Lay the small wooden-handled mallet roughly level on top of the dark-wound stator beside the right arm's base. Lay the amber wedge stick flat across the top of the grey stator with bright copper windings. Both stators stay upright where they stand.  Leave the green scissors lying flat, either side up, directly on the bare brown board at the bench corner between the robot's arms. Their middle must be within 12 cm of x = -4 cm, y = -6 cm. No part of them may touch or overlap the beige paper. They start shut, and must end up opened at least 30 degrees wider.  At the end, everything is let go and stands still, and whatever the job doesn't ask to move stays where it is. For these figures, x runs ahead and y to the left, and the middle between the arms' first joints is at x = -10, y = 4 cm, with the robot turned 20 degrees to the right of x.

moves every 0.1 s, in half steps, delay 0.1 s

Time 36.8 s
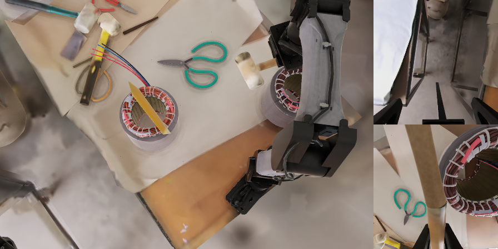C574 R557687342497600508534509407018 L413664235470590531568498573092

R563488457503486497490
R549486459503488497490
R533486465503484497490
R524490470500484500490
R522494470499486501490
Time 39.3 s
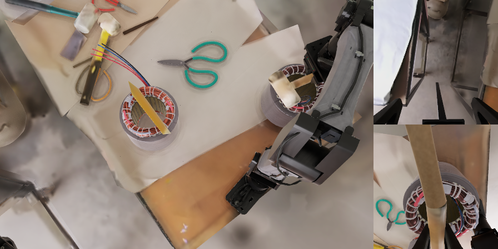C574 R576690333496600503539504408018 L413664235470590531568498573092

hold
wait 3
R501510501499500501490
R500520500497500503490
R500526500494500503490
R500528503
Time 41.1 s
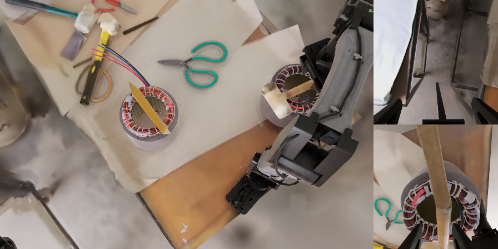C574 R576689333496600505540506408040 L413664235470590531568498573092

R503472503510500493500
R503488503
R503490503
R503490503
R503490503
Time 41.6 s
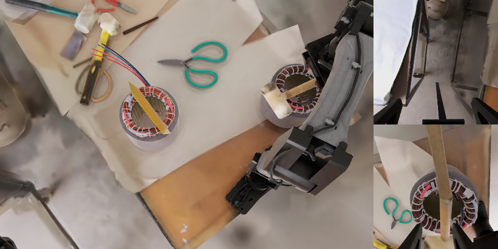C574 R576685333500599511540511409040 L413664235470590531568498573092

R501492501
hold
hold
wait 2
R478492517503502500500
R457482536504502499500
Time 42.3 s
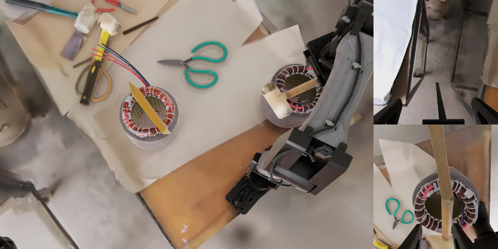C574 R576684334500599513540512409040 L413664235470590531568498573092

R451482541506502500500
R445498541499512501500
R444518539490520504500
R435530547484524503500
R460524533487524501500
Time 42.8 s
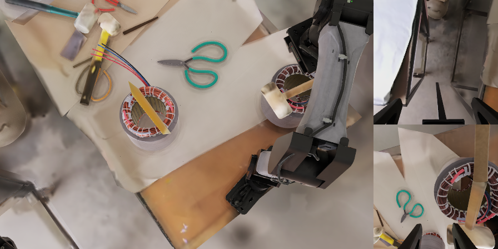C574 R562682343498599515543514411040 L413664235470590531568498573092

R464530529489528497500
R462536529490528495500
R447546539490528495500
R463542536493524495500
R465546539496528496500
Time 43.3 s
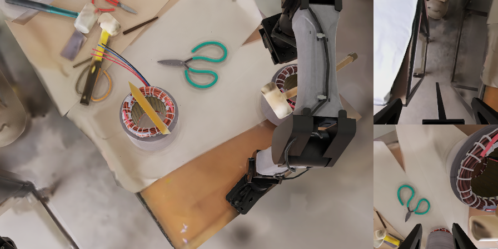C574 R550687348497600507536508407040 L413664235470590531568498573092

R461552540497530494500
R447564542495528494500
R461558535493524495500
R464564532493526495500
R462566529493528495500
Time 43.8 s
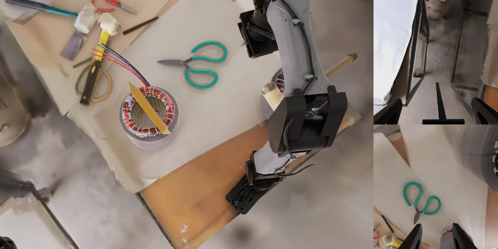C574 R541693354498600507526507404040 L413664235470590531568498573092

R446576532492528494500
R460568525492524494500
R462570526493526495500
R462570526495526494500
R449580530493526495500
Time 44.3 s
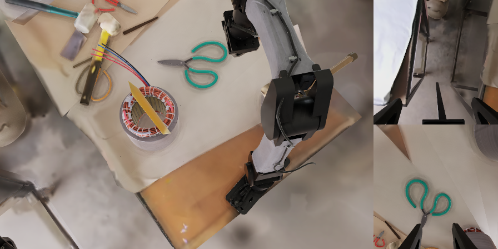C574 R531701359498600504516504401040 L413664235470590531568498573092

R461572522493522495500
R460570525493524495500
R459570526495524497500
R449576527495524497500
R456564526497520497500
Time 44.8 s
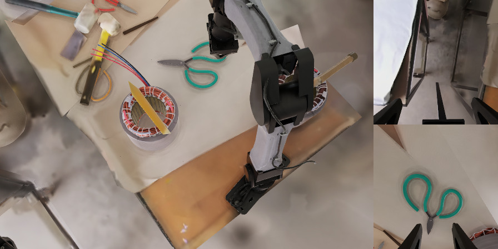C574 R522713362499600499507499400040 L413664235470590531568498573092

R462552526499518499500
R467546526500518500500
R470546524500516500500
R472548517497514500500
R475542511497512500500
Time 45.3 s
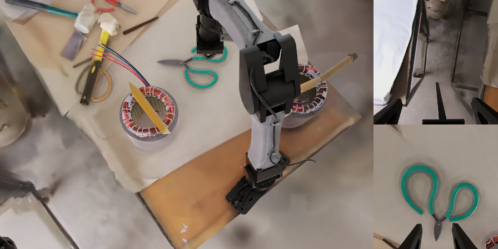C574 R516719366499600499501499400040 L413664235470590531568498573092

R478538512497510500500
R481536509497510500500
R481536509497510500500
R481536506496510498500
R481536506496508498500
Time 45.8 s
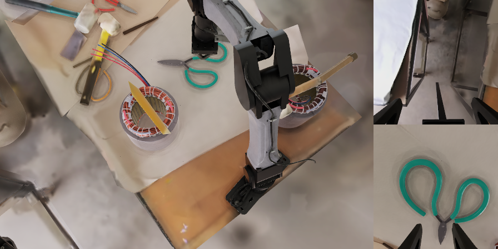C574 R513723368498600499498499400040 L413664235470590531568498573092

R486532505496508498500
R490528501496506498500
R493524501497506497500
R494522500497506497500
R494522500497506497500
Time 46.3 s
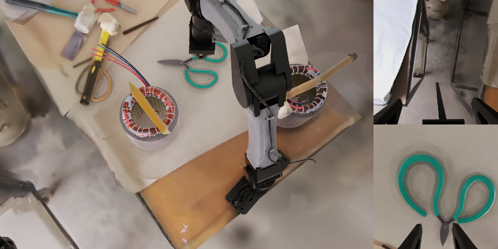C574 R512724368498600499497499400040 L413664235470590531568498573092

R494522500496506498500
R497520500
R499514499
R500506500
hold
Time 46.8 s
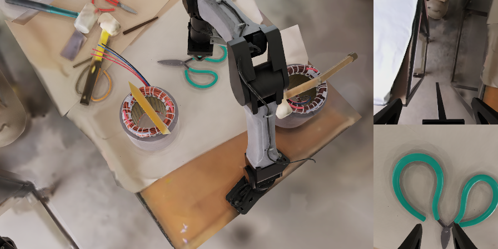C574 R511726369499600497495497400040 L413664235470590531568498573092

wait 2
R500506500
R501512501
R500516503500498500490
R501522501500498500490
R503520500499498499495
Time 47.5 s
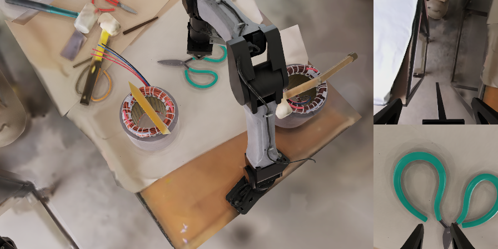C574 R511727370498600499494499400031 L413664235470590531568498573092

R504524496
R506528492
R506526492
R506526489
R508530488
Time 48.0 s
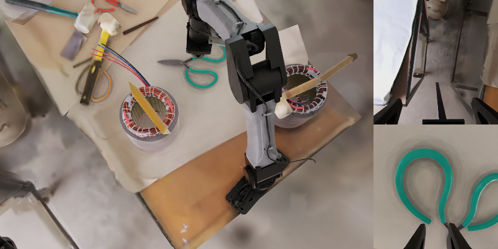C574 R510729371498600500494499400031 L413664235470590531568498573092

R509528486
R508528488
R508528488
R508528488
R509530486
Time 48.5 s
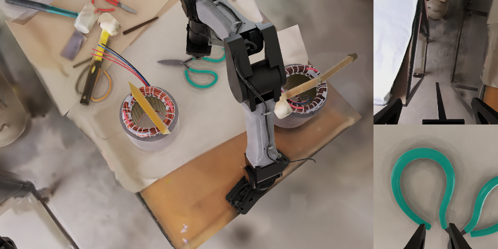C574 R510732371498600500494499400031 L413664235470590531568498573092

R508530488
R508530488
R508530488
R509530486
R500500500500500500500
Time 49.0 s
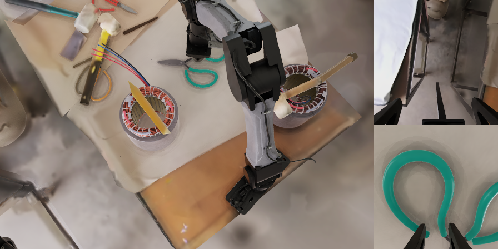C574 R510734371498600499494499400031 L413664235470590531568498573092

R500500500
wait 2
R500496500
R500494500
R500494500500500500469
R500494500500500500469
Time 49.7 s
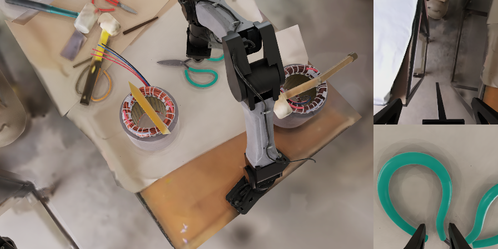C574 R510735370498600499494499400012 L413664235470590531568498573092

R501494501500500500489
R500494500500500500491
R500494500500500500491
R501496499500500500491
R501496499
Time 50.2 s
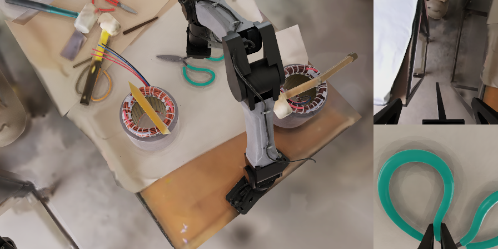C574 R510734371498600499494499400010 L413664235470590531568498573092

R501496499
R501496499
R503496497
R502498496
R502498496
R502498496
R502498496
R503498497
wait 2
R503466492
R504436486
R500390482500488500492
R492352483504476502492
R487338474505460503492
R488346454501446501492
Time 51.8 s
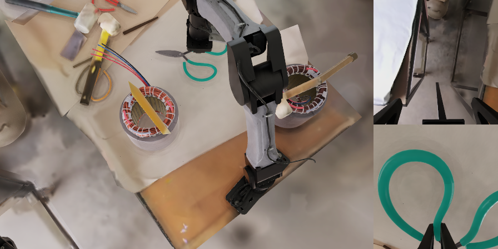C574 R509717370497600501500501400010 L413664235470590531568498573092

R493368432496440498492
R494384422495438497492
R496402412501438499492
R495408410507438502492
R497420406512438505492
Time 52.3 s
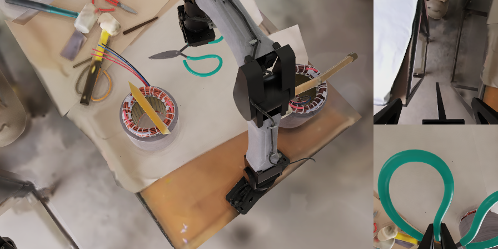C574 R506695358496600502534503406010 L413664235470590531568498573092

R500436404512438505492
R501456405510440502492
R499466412510442502492
R498480438507454502492
R498486438507456502492
